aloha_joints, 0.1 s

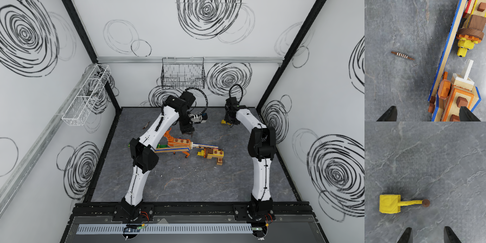R joints 6 131 113 -46 20 25, 546 -295 82, 43 -28 -86, -40 -91 10, 32. L joints -34 126 138 -84 9 47, 377 19 215, 17 -31 -93, -98 -14 -14, 63. Camera -126 65 886, 64 -1 -77, 0 -100 1
[-0.593, 2.194, 2.417, -1.471, 0.157, 0.827, 0.68, 0.103, 2.290, 1.966, -0.810, 0.341, 0.438, 0.35]

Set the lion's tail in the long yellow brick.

[-0.593, 2.194, 2.418, -1.472, 0.156, 0.827, 0.69, 0.101, 2.299, 1.973, -0.816, 0.335, 0.438, 0.35]
